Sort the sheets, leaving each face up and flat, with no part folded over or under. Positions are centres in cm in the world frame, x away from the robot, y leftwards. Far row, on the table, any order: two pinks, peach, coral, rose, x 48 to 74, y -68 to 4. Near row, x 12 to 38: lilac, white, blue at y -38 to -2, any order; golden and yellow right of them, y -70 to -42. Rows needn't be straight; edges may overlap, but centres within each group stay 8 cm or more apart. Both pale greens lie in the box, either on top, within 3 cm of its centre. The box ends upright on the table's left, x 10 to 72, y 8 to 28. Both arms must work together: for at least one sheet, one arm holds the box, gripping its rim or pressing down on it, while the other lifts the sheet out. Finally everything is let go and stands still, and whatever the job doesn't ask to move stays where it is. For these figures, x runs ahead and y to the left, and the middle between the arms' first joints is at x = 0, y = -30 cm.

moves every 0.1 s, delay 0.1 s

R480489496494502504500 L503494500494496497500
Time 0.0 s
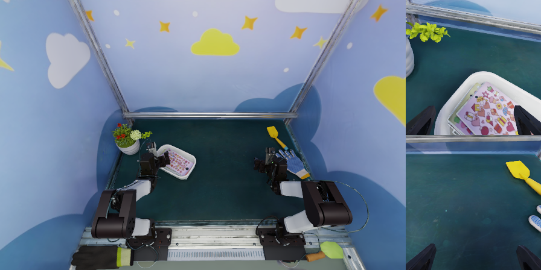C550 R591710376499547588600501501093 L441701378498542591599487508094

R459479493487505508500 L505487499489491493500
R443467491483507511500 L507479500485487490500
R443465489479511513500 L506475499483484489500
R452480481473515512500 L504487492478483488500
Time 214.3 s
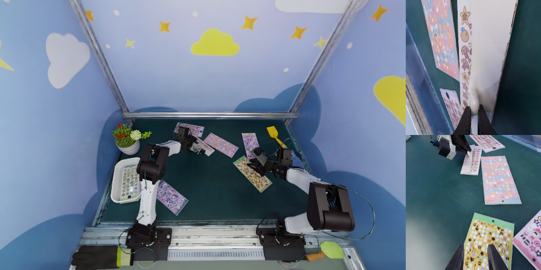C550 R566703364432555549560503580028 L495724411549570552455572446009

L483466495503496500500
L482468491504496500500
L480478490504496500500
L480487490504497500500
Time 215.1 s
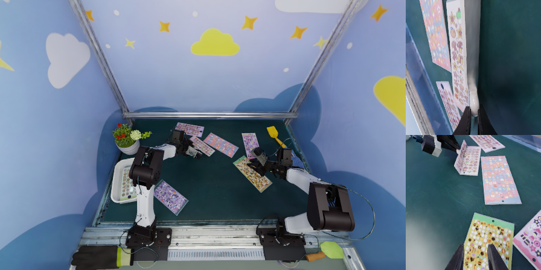C550 R566703364432555549560503580028 L489722403549569553457572446009

L491493504503498501500
L491493504503498502500
L491493504502497502500
L491493504502497502500
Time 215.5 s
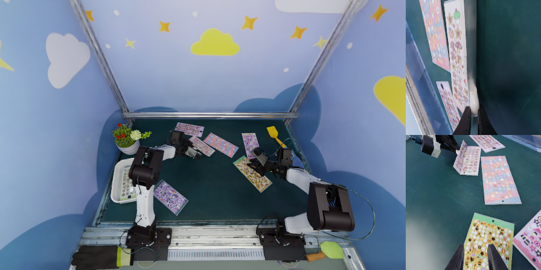C550 R566703364432555549560503580028 L488722403549569553456572446009

L492493504502497501500
L492493504502497501500
L494493504502498501500
L499491503
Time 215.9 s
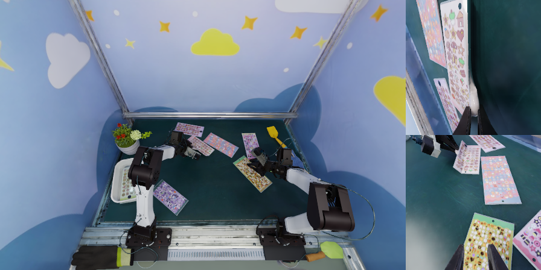C550 R566703364432555549560503580028 L486722403547570554457572445009

L503491502
L504494502
L503497501
L503499501
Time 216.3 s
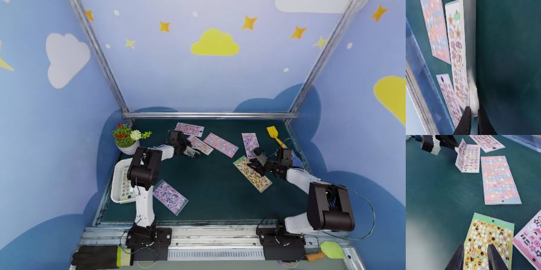C550 R566703364432555549560503580028 L485720403546569556457572446009

L502499501
L502499501
L501499501
L502499501
L502499501
L502499501
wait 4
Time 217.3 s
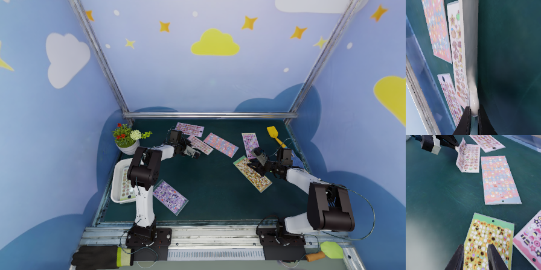C550 R566703364432555549560503580028 L486720404546569556457573447009

hold
R512495497499504498500 L498506496
R524490494498507497500 L495510493
R534484492497510496500 L495510493500500500514
R538481491498511495500 L497509493
R536481491497510495500 L497505495500500500507
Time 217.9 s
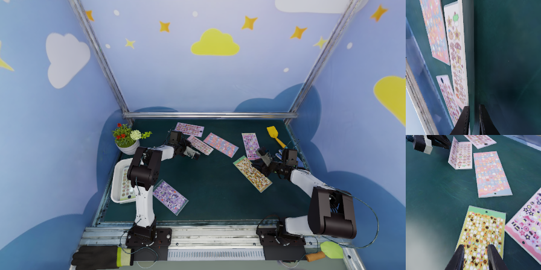C550 R574701362437557553566504575028 L486721403547569555457573447017

R536483489496509495500 L497503497
R536484489495509495500 L497503496500500500509
R536483488495509495500 L496504496500500500510
R535483487495509495500 L491494490500499500506
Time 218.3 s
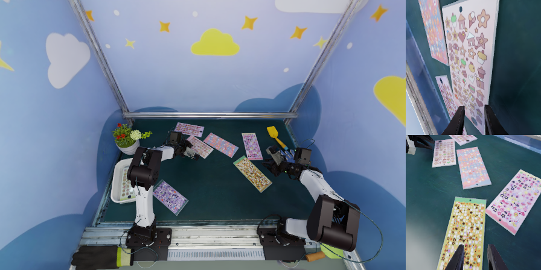C550 R586695361446561558575503566028 L485722402547569555457573447027

R534483486495509495500 L487483485
R522488488496506496500 L480474479495490499500
R510493491497502497500 L475471477489481499500
R501497494 L470477472479470498500
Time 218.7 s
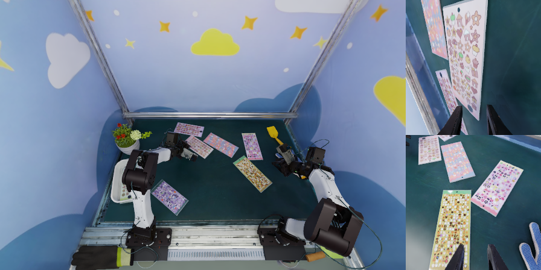C550 R596691358454565561581503558028 L481717398545569557459573445030

R500497496 L464487467472461499500
R501495499 L459494463467456499500
R501495500 L457492463466453499500
R501494500 L456487464466452500500
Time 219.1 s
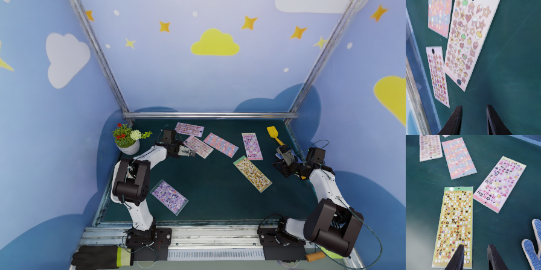C550 R596692357454566559581504558028 L473709390531579553483559421030

R500496500 L455485462466451500500
R500498500 L453486458467451500500
L453489452467451499500
L450494448469450498496
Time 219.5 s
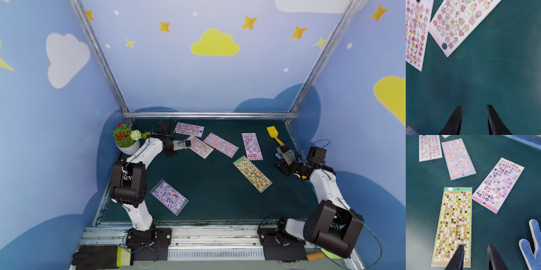C550 R596691357455566560581502558028 L461703383514591538523534409030

L449495447473450498500
L447498447477450498500
L446497448482450498500
L446499449484450498500
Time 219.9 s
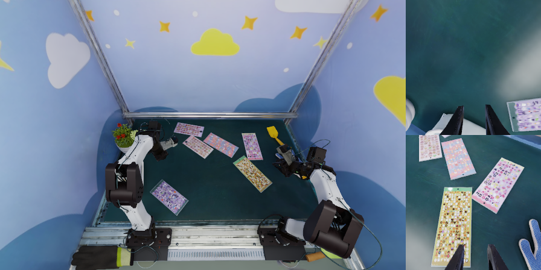C550 R596691357455566560581502558028 L443701370505598520570511429027

L447503447484450497500
L448504448484451497500
L450505449485451496500
L456506453486454497500
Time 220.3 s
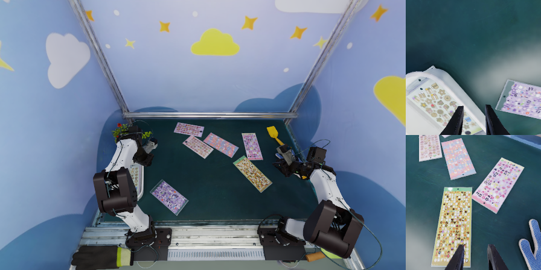C550 R596691357455566560581502558028 L426702358503599511594501466027

L461508456487458497500
L475517467489467498495
L486524476491475499495
L494531485493481500500
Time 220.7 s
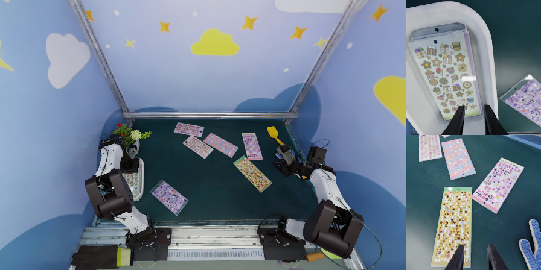C550 R596691357455566560581502558028 L413706346504600504599496509022

L495534492495484502500
L495526496496489502500
L494517497496492502500
L494509497496495502500
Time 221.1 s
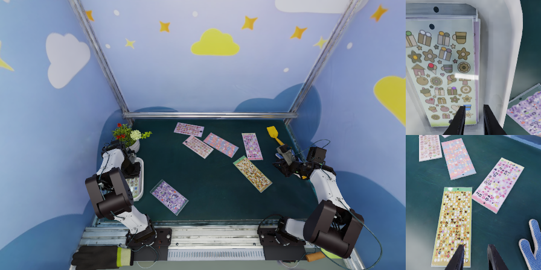C550 R596691357455566560581502558028 L413713345504600503598495519022

L496506495495497502500
L498506493494498501500
L498507492494498501500
L499506492494498501500
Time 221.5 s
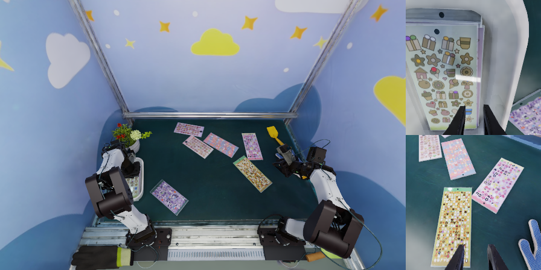C550 R596690357455566560581502558028 L412714346503600504598496522022

L499503493496499501500
L500501494497500500500
L501500496
L501500497
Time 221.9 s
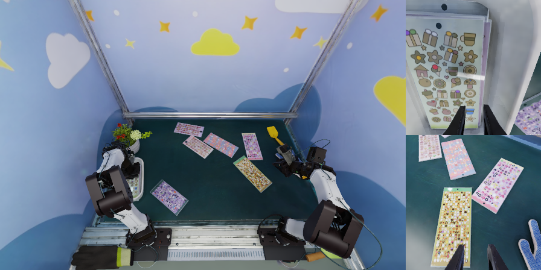C550 R596690357455566560581502558028 L412714345502600501597497523022

hold
hold
hold
hold
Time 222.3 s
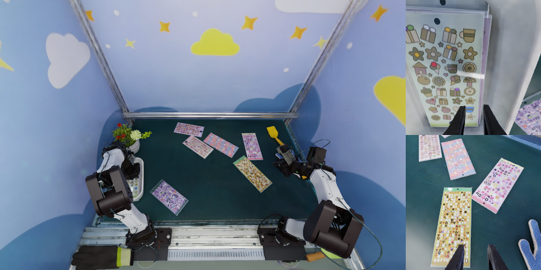C550 R596690357455566560581502558028 L412714344503600500597497523022

L501506502500500502500
L502513504500500503500
L501515504500500503500
L501515505500500503500
L499510507502500503500
L499507507502500503500
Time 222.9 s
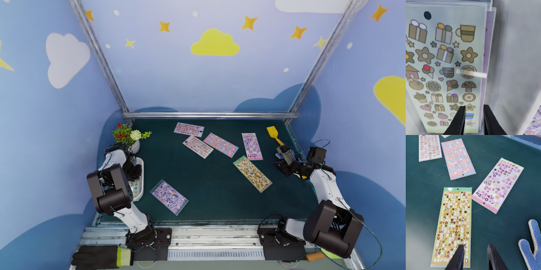C550 R596691357455566560581502558028 L413719343502600497597499523022

L499505506502499502500
L500503505
L501502504502500501494
L501502503502500501494
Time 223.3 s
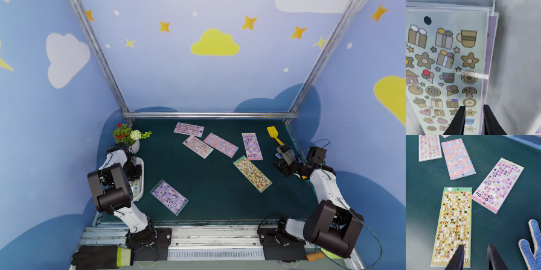C550 R596691357455566560581502559028 L412720344500600498597500523021

L501502503502500501494
L500501503
L500499503
L499499502
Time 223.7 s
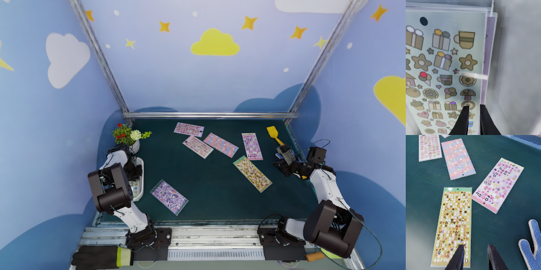C550 R596691357455566560581502559028 L412720345500600499597500523014

hold
hold
L500498500500500501495
L500498500500500500495
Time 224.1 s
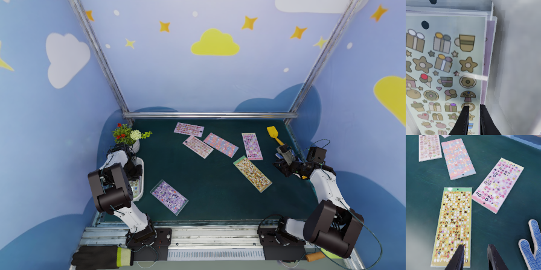C550 R596691357455566560581502559028 L412721345500600499597501523013

hold
hold
hold
hold
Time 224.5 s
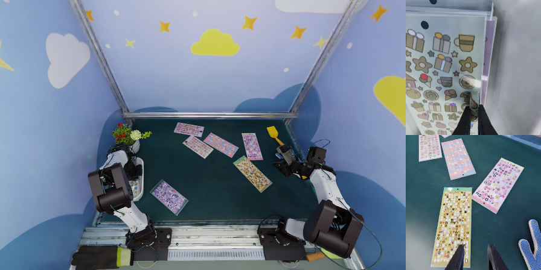C550 R596691357455566560581502559028 L412721345499600499597501523010

L500498500500500500495
L500498500500500500495
L500498500500500500495
L500498500500500500495
L500498500500500500495
L500494500500500500504
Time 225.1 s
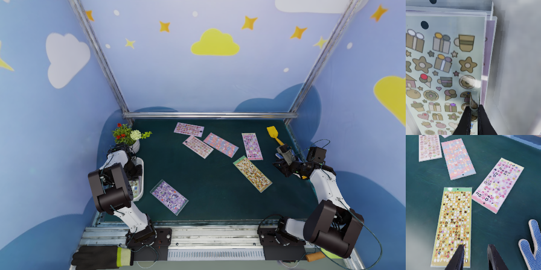C550 R596691357455566560581502559028 L413721345499600499597501523009

L500490500
L499485501
L498482502
L496479502
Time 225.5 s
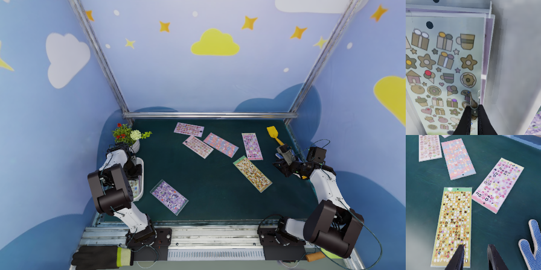C550 R596691357455566560581502559028 L413717345500600499597501523009

L495476500
L497483499
L498490498
L499497498
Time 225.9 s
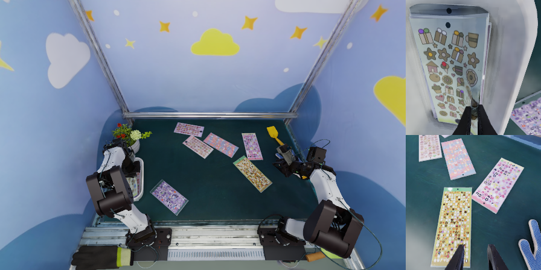C550 R596691357455566560581502559028 L412712345499600500597501524009

hold
L498499501
L497500502
L498500502
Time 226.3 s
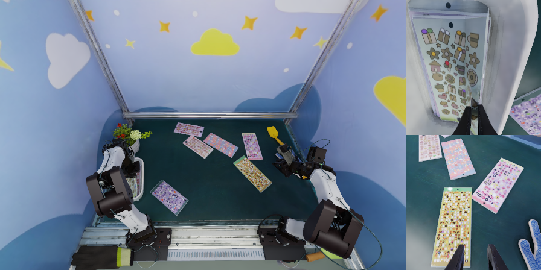C550 R596691357455566560581502559028 L412711345500600499597501524009

L498500502
L499501502
hold
hold
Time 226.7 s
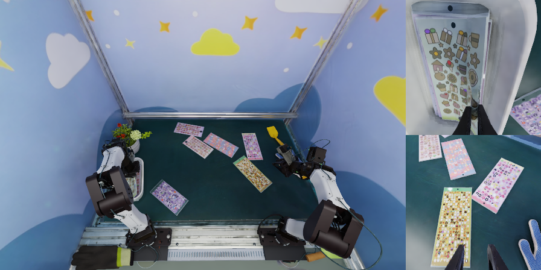C550 R596691357455566560581502559028 L412711345499600499597501523009

hold
hold
L494487498501500498500
L489474495501500495500
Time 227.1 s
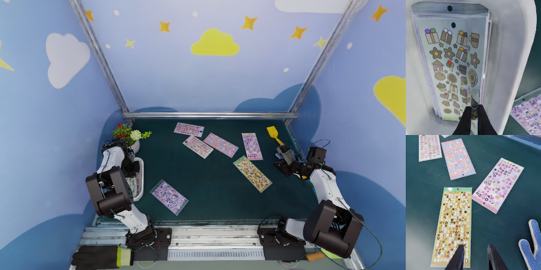C550 R596691357455566560581502559028 L411711345499600499597501523009

L488460494502499493500
L495454491501500490500
L509452491500501486500
L518451491500500482500
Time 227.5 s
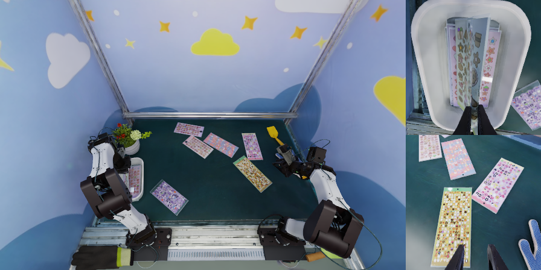C550 R596691357455566560581502559028 L404698346502600504597497525009

L533462494500496482500
L545475495499492482500
L559492497497486484500
L566497503499481487500
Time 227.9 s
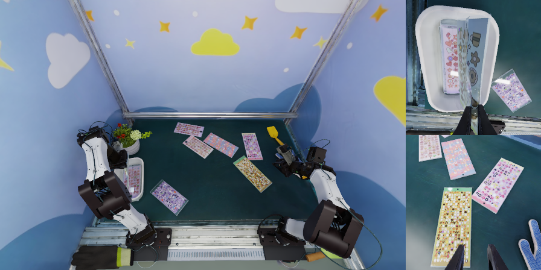C550 R596691357455566560581502559028 L410686346513599507595485528009

L568500505501477490500
L564502508502474492500
L555509512503473493500
L549515514503472494500
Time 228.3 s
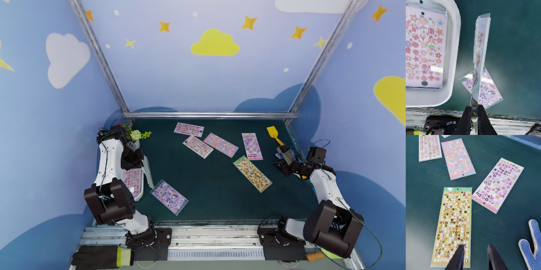C550 R596691357455566560581502559028 L431686347519598509588479542009

L542522515502473495500
L539524517503474496500
L533525518504477497500
L529524518504479498500
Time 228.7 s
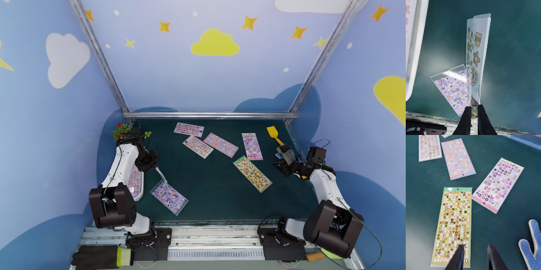C550 R596691357455566560581502559028 L445694350521597512578476558009

L521522518504484499500
L515521518504488500500
L514521520502492500500
L516523522500494501500
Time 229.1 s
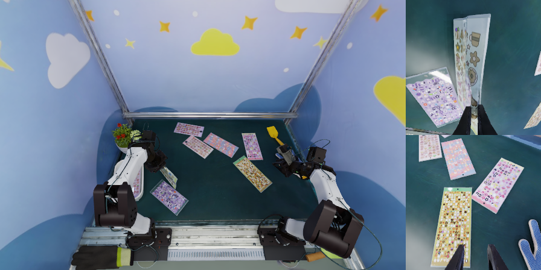C550 R596691357455566560581502559028 L453700354520596518570473566009

L519524523499496501500
L520522524500496501500
L520520525501496501500
L519520526502496501500
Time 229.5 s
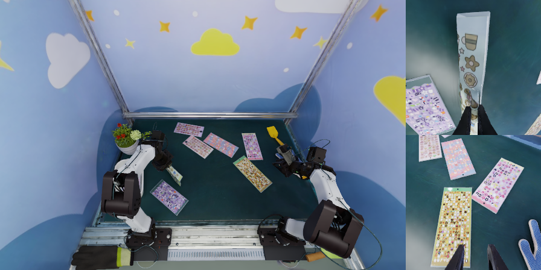C550 R596691357455566560581502559028 L459708360519597515569476568009

L518523524502496501500
L517524523502497501500
L516526522502497501500
L515527522502497501500
